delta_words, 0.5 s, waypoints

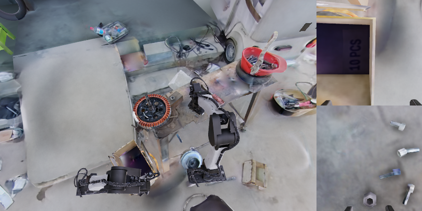R 237 896 504, 18 95 23, 78 0 -62, 32. L -127 1134 89, 24 96 17, 59 -1 -81, 74. Camera 1529, -2 86 52, 100 2 0

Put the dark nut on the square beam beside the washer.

R left 3 down 16 away 3 tipnear 1 ccw 1 close 1 L right 0 tipaway 0 close 1
